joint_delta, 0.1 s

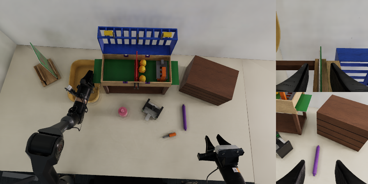R joints -47 45 -40 51 62 -69, 236 -319 274, 81 13 -57, 16 -99 -1, 39. L joints -8 122 -51 6 -66 -92, 519 214 158, 98 -21 0, 0 0 100, 27. Camera 195 -3 1002, 28 -2 -96, 5 -100 3

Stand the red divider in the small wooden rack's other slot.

R500500500500500500501 L521488509529498490501
